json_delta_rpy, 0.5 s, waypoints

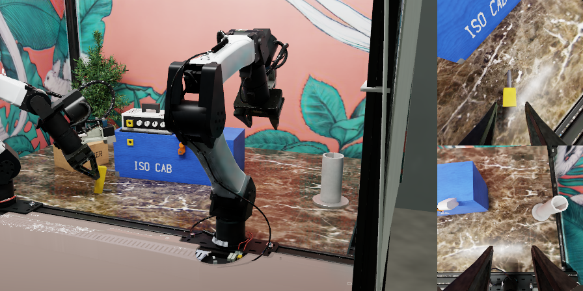R 213 -311 222, 57 -1 -82, -2 -100 0, 59. L 162 139 60, 36 -38 -85, -72 -69 0, 45. Camera -973 -642 518, 90 34 -27, 35 -94 0

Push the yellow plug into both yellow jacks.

{"right": {"position": {"x": -0.1, "y": 0.0, "z": 0.0}}, "left": {"position": {"x": 9.5, "y": -8.7, "z": -14.8}, "rotation": {"roll": -0.6, "pitch": -0.6, "yaw": -0.1}, "grip": 0.48}}
